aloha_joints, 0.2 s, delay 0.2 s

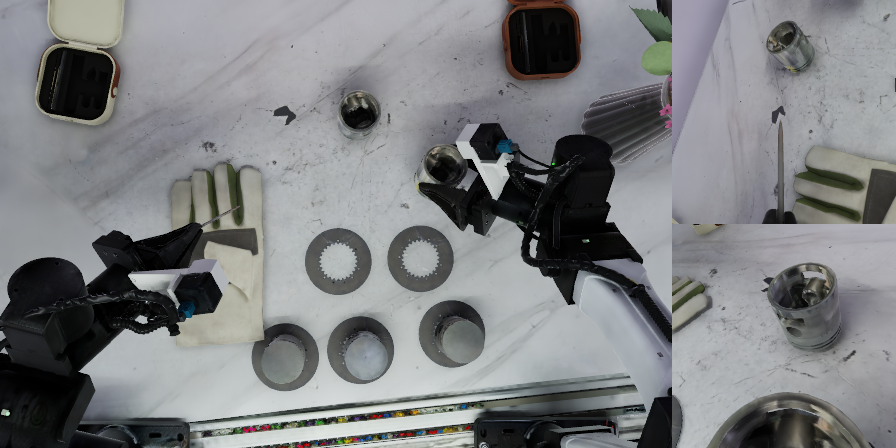R joints 5 101 48 8 -49 -20, 383 -143 84, 40 79 -47, 79 -55 -27, 59. L joints -13 59 42 -19 24 57, 296 162 193, 61 -57 -54, -78 -32 -54, 2. Camera 274 12 865, 5 -2 -100, -1 -100 2
[-0.222, 1.035, 0.726, -0.329, 0.418, 1.003, 0.02, 0.082, 1.759, 0.831, 0.143, -0.856, -0.355, 0.62]

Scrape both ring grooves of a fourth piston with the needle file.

[-0.263, 1.382, 0.783, -0.019, 0.769, 1.456, 0.00, 0.211, 1.655, 1.019, -0.271, -1.012, -0.088, 0.20]
